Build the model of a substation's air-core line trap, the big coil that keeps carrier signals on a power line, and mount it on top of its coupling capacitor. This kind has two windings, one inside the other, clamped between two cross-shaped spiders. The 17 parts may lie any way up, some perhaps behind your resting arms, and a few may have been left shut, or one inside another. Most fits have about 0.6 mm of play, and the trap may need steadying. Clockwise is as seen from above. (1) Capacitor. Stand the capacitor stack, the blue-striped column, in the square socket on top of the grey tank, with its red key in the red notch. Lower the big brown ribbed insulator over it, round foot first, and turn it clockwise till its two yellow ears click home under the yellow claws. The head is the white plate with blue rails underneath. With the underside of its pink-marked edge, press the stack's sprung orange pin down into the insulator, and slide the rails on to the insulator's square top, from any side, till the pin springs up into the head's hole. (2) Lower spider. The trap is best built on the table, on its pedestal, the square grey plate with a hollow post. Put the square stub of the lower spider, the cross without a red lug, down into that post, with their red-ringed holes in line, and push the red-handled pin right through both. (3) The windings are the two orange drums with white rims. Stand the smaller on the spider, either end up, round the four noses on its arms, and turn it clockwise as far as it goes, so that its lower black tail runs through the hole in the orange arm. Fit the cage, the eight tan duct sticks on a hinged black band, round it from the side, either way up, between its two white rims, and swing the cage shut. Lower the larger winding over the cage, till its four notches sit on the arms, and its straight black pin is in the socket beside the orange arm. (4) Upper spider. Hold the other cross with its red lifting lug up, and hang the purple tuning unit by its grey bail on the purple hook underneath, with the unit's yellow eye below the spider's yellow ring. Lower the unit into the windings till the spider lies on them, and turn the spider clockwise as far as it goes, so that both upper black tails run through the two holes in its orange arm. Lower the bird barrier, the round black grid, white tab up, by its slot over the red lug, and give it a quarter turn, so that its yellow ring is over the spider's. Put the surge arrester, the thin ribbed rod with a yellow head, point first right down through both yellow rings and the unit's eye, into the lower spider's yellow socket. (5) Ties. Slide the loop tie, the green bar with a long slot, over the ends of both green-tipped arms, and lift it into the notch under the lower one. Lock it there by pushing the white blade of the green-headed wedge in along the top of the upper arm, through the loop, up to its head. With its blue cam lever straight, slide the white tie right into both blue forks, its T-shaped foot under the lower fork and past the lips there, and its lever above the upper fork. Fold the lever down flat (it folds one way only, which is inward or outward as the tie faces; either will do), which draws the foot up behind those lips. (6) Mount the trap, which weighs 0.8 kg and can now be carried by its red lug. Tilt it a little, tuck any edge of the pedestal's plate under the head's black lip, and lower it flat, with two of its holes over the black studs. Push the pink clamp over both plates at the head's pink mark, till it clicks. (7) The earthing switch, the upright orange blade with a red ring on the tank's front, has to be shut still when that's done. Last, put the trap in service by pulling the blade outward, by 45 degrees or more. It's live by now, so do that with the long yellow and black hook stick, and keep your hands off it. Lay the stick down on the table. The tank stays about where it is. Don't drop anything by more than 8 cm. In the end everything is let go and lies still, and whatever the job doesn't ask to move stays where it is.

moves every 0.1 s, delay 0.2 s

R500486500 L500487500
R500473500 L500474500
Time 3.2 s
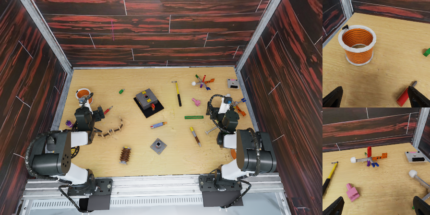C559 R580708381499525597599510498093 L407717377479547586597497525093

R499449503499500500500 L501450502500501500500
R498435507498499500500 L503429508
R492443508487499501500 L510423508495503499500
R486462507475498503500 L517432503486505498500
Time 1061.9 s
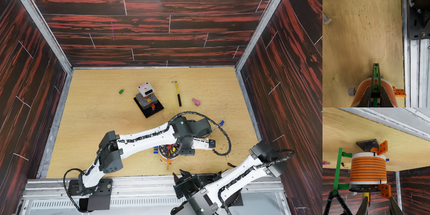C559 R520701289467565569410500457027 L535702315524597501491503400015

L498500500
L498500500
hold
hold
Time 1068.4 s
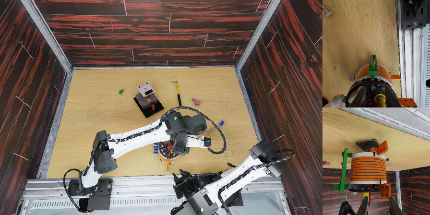C559 R520701289467565569410500457027 L528695314522598499490501401032

R492494493486505508500 L494460515502496492500
R493496492484505507500 L492461518503496491500
R493497490484505507500 L490463524503495491500
R492497489483505507500 L488467527503494492500
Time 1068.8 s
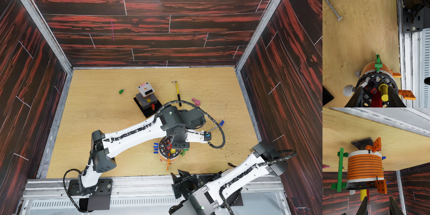C559 R518699289465567566409492460027 L528685317528596501493503400037

R491497489483505508500 L488470531503493492500
R493498491486504506500 L491479522503496494500
R493496490486503507500 L490482523503496494500
R492495489485503508500 L489483526503495494500
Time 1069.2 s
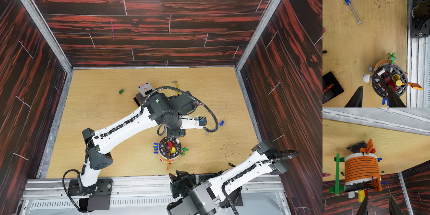C559 R516697287464572560408482466027 L524675327536593507501507400037

R490492489483504509500 L487481534503493493500
R491493490485503508500 L490484528503494494500
R490492489485503508500 L490485528503494494500
R490492488485502509500 L488487528503494494500
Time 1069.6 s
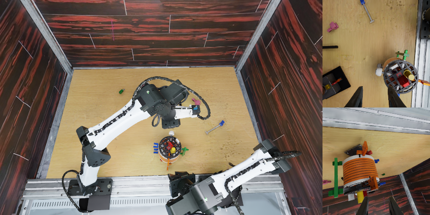C559 R514695286463575554408475471027 L519671336539591511508509401037

R488488488483503510500 L486486534504493493500
R489490489485502510500 L489486530504494494500
R488488489485502510500 L489488530505494494500
R488488488485502510500 L488490531504494494500
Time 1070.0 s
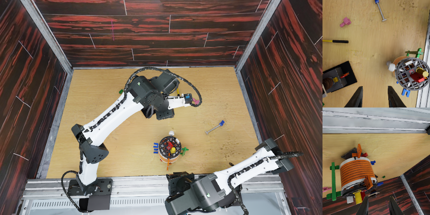C559 R512692285460578548408468476027 L513669345540590516517510402037

R486484488483502512500 L484492536504493493500
R487486488485502511500 L487493530504494494500
R487485488485501511500 L486496529504494495500
R486483488485501512500 L486498529503494495500
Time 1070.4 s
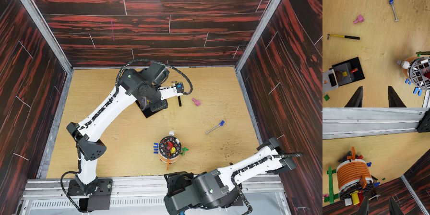C559 R511689284456579542410461482027 L506667355542588521526511404037

R484480488483501513500 L482501533503493495500
R486482488485501512500 L485501529503494496500
R485479488485500513500 L484502528503494496500
R485478488485500513500 L483501528503494496500
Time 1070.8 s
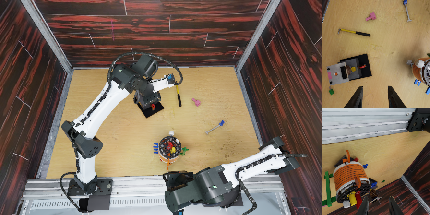C559 R509685284452580536412454487027 L499667364542587526534512407037

R484474489483501515500 L478504531502492496500
R486476489485500514500 L482503527502493496500
R486475488485500515500 L481505525502493496500
R486473488485499515500 L480506525502494496500
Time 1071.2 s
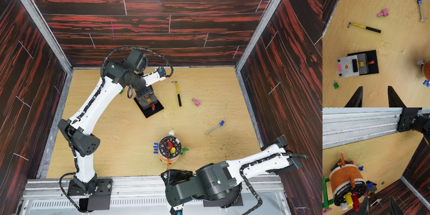C559 R507681283448579531416447493027 L490668372541586530542511410037

R484469489484500516500 L475508527502492496500
R485471489486499515500 L479505525503493497500
R485470489486499516500 L479507523503494497500
R486468489485499517500 L479508523503494497500
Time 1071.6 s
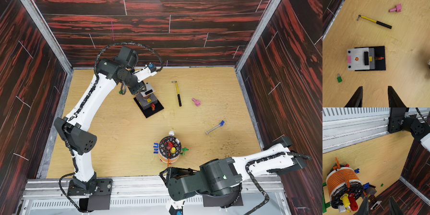C559 R505676282442578525420440499027 L481671379539586532551509414037

R485462490484499518500 L475512525502494497500
R486465490486499517500 L479509522503494498500
R487464490486498517500 L479510522503495498500
R488465490486498517500 L479514521502495498500
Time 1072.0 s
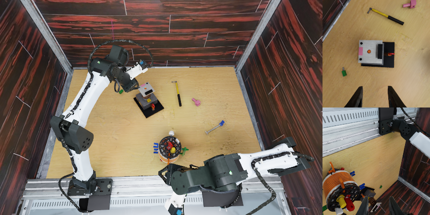C559 R504670282436575520425434505027 L472674385537586535558509419037

R488460492486498519500 L474517522502494498500
R488463491487498518500 L477515520502494498500
R489462491487498518500 L478517519502495499500
R490460491487498518500 L478518519502495498500
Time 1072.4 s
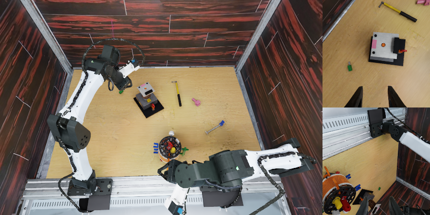C559 R503664283431571515430429511027 L462678390534586537564508424037

R490456492487498519500 L473523521502494498500
R491460492489498518500 L478520518502495499500
R492459493489498519500 L479522518502495499500
R493458494489498519500 L480525518502495499500
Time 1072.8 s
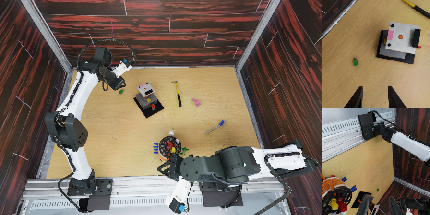C559 R503658283426566512436425516027 L453684394531587539570507429037

R494454496488499520500 L475533519501494499500
R494457494489498519500 L479528517500495499500
R495456495489498519500 L481531518501496499500
R497454496489498520500 L484538518500496499500
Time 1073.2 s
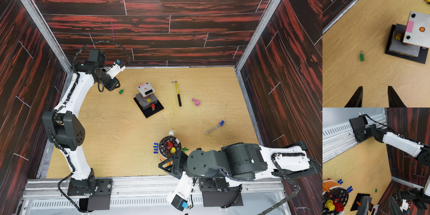C559 R504652284421560510443421522027 L444689397529587541574507433037

R499450498488499521500 L481550518498495499500
R498455495490498520500 L484544516498496499500
R500454496490499520500 L489546517499496499500
R502453497490499520500 L493547518500497499500
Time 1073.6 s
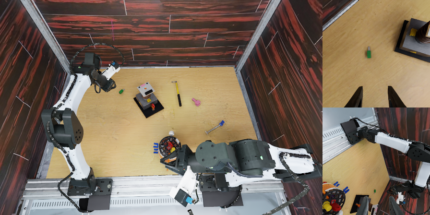C559 R505645286416554509450418529027 L438696400527587542578506438037

R505448501489501522500 L493553520500497499500
R510445504488503523500 L498558520499497499500
R515442506487504524500 L503558520
R510451501489502521500 L506543515
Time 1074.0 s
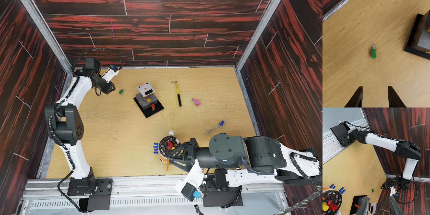C559 R508637289412546511460416536027 L434707404526587542579506440037

R513454502489503520500 L507534513
R516458504488505519500 L507529512
R521457509487508520500 L507526510
R525458509486510520500 L507525506
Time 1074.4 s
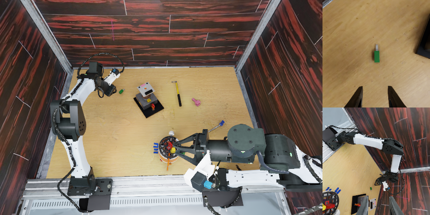C559 R513628293408537516474415547027 L434716408526587543580506440037

R524466507486510518500 L505520503
R522472507486511516500 L504516503
R519480509487511513500 L504516502
R517483510488512512500 L504516502
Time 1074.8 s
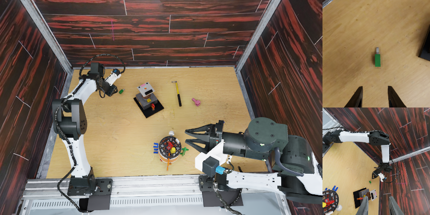C559 R521621300409529528493420559027 L435718409526586543580506440037

R516485509489512512500 L504517502
R515486507489511512500 L504517502
R517485509490512512500 L504517502
R518485511491514512500 L504517501
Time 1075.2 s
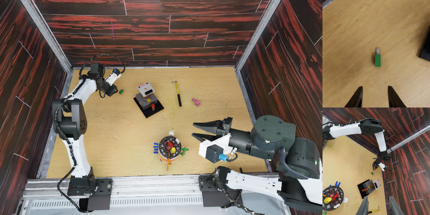C559 R526621305413531539505428569027 L435718409526586543580506441037

R517485508491513513500 L504517501
R517486506491512513500 L503516500
R518487508491514513500 L502515499
R518488508492515513500 L501515499
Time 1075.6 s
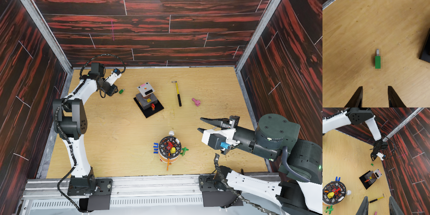C559 R532623310421534551520436574027 L435719410526586544580506441037

R513491505492512513500 L501515499
R514492507492514513500 L501515499
R515494510492516513500 L501515499
R514495510492516513500 L502515499
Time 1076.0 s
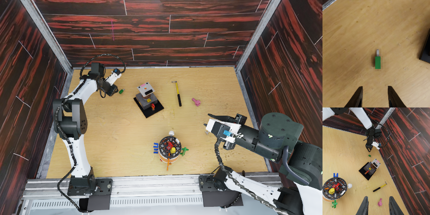C559 R538625315431538561537445575027 L435719410526586544580506441037

R513496511493516512500 L501513498
R513498512493516512500 L501509498
R512500512493516512500 L500504499
R511502513493517511500 L500503500
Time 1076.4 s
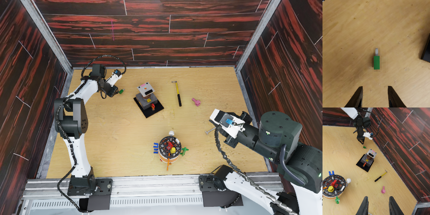C559 R544627319442542570553455572027 L436721410526587543581505441037

R508504513493515511500 L500503499
R509505514493516510500 L500503499
R509508517493516510500 L500503499
R508509518492516510500 L500503499
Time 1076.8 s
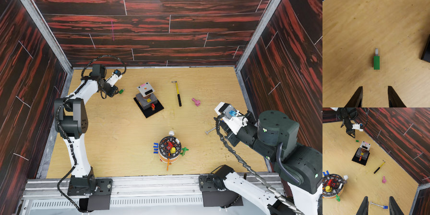C559 R550631322454547576568464564027 L436722410526587543581505441037

R507512519492516510500 L500503499
R506512519492515510500 L500503499
R506515519492515510500
R507516519492516510500
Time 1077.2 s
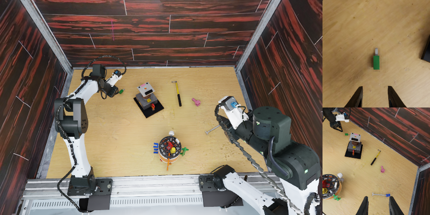C559 R555637326468554578581473552027 L436722409526587543581505441037

R507518519492515509500
R509519520492516509500
R510521521491516508500
R510523521491515507500
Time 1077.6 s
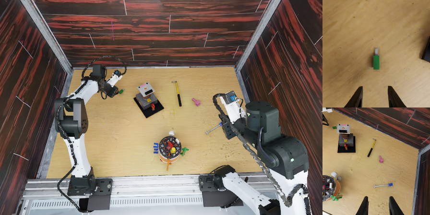C559 R560644330480563575590482539027 L436722409526587543581505441037

R509525521491513506500
R509527520491511505500
R509529520491509505500
R509532520490508504500
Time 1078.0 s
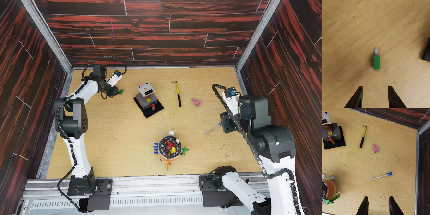C559 R565654335493574567596487524027 L436722409525587543581505441037

R503521516494504505500
R503522516494503506500
R505524515494503506500
R503519513496502506500
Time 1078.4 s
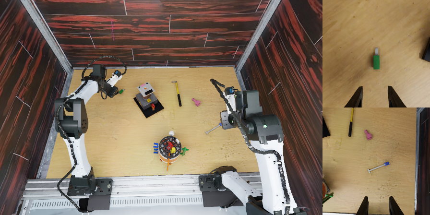C559 R571665339502583555598488515027 L436722409525587543581505441037

R503519514497502506500
R504516513498502507500
R506516512498503507500
R502510512501502506500
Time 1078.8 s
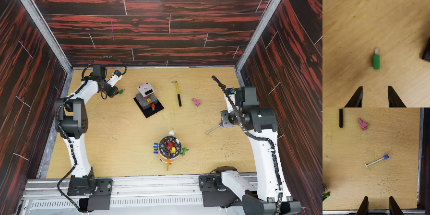C559 R575673340505590544599491508027 L436722409525587543581505441037

R500508512502501506500
R500507511503501507500
R501506512503502507500
R500506512503501507500
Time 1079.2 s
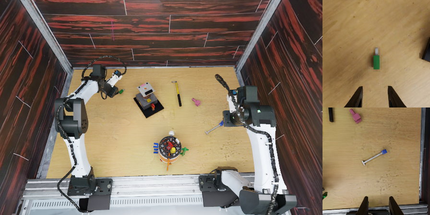C559 R579678340506592538600493503027 L436722409525587543581505441037

R498505512503500506500
R497503512504500506500
R497502511504500506500
R499503511505501506500
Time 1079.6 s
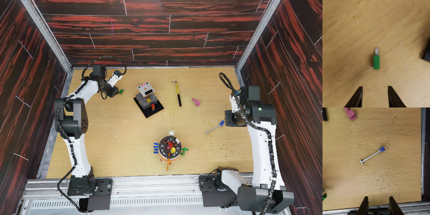C559 R581680340506594534600495498027 L436722409525587543581505441037

R499503510505501506500
R497502510505500505500
R494499511505498505500
R493499512506498505500
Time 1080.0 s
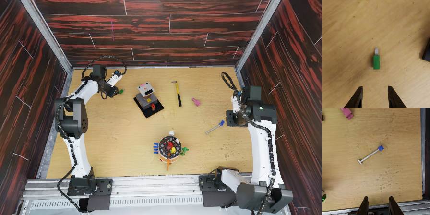C559 R583681340506594533600496495027 L436722409525587543581505441037

R493498512506498505500
R494498512506498504500
R494498511506498504500
R494498511506498504500
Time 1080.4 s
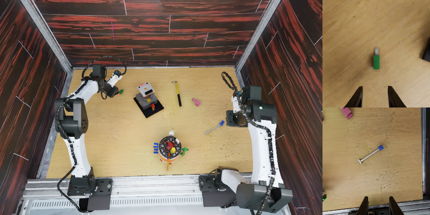C559 R583682340505594533600496495028 L436722409525587543581505441037

R494498511506498504500
R494498511506498504500
R494498511506498504500
R494498510505498504500
R496498507504499503500
R498498504503499502500
R499499502
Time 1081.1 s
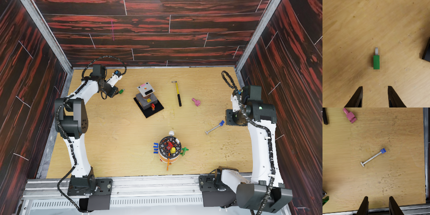C559 R582682342502593536600499496028 L436722409525587543581505441037

hold
hold
hold
hold
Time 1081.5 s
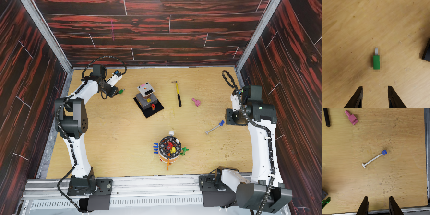C559 R581682343501593537600500496028 L436722409525587543581505441037

L503509504499500498500
L506516507
L507516508499500497500
L508511510501500497500
L508503513503500497500
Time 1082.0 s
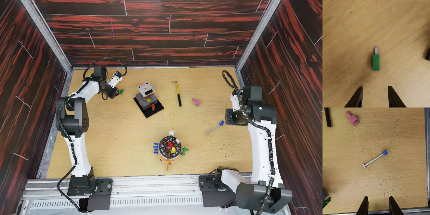C559 R581681343501593537600501496028 L436727409525588540581503442037

L508499515504500497500
L507497514504500497500
L506495513504500497500
L506493514504501497500
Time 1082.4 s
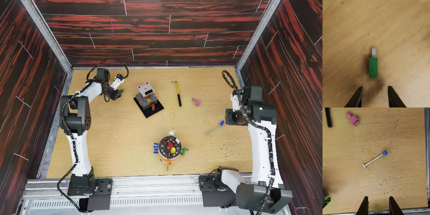C559 R581681343501593538600501496028 L437733410526588539582502442037

L506494514504501498500
L506495514504501498500
L507496512504501498500
L506498510503501498500
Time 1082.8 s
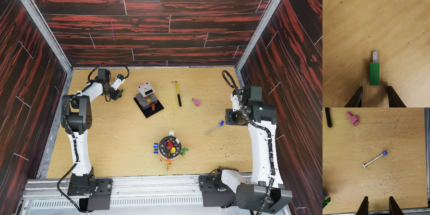C559 R581681343501593538600501496028 L438735412526588540582502442037

L505497509
L505498507
L504498505
L504498504
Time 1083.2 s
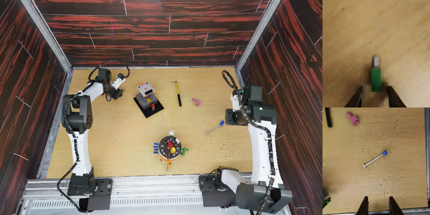C559 R581681343501593538600501496028 L438735414527587542582503442037

L504498504
L504498504
L504498504
L503498504
L503498504
L503498503
L503498502
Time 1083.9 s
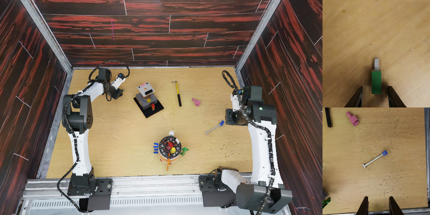C559 R581681343501593538600501496028 L439735414527587542582503442037

L503498502
L502498502
L502498501
L502498501
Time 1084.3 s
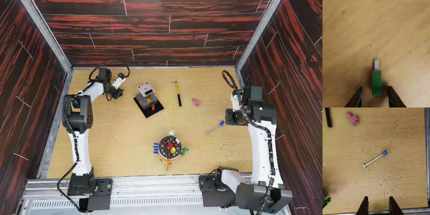C559 R581681343501593538600501496028 L439735415527587542581503442037

L502498501
L502498501
L502498501
L502498501
L502498501
L502498501
L502498501
L501498500
L500498500
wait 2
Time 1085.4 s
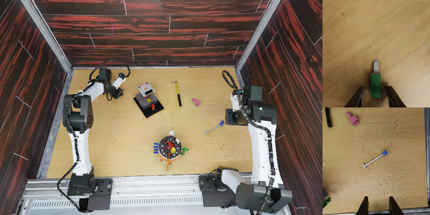C559 R581681343501593538600501496028 L439735415527586542581503442037

L500498500
L500498500500500500462
L500498500500500500462
L499498500500500500484
L499498500500499500490
L499498500500499500490
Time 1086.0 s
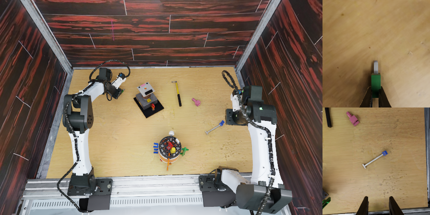C559 R581681343501593538600501496028 L440735415528586542581502442011

L499498500500500500490
L499498500
L499498500
L499498500
L499498500
L499498500
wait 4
L500494499
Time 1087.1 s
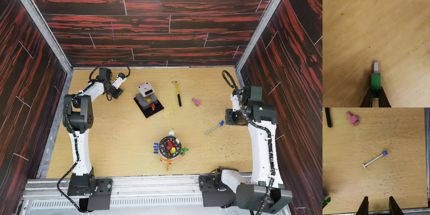C559 R581681343501593538600501496028 L440734415528587542581502442011

L500489499
L500477499
L499467499
L504451496501498500490
L508438492501497500490
L518427480501495500490
